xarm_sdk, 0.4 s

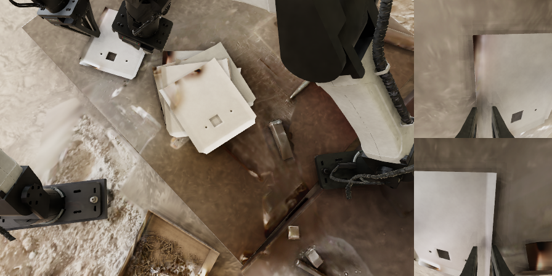R 325 114 22, 12 25 -96, -40 -87 -28, 17. L 379 230 23, -12 -28 -95, -39 -87 31, 17. Camera -10 2 516, 21 -1 -98, -12 -99 -1
right.set_servo_cartesian([325.5, 114.2, 21.6, -163.9, -0.2, -24.5])
right.set_gripper_position(149)
left.set_servo_cartesian([379.1, 229.9, 22.6, 162.1, -0.4, -24.0])
left.set_gripper_position(155)

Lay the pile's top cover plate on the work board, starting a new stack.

right.set_servo_cartesian([339.5, 138.7, 34.6, -156.7, -0.2, -24.6])
right.set_gripper_position(140)
left.set_servo_cartesian([364.8, 207.6, 16.2, 157.4, 1.4, -26.1])
left.set_gripper_position(144)
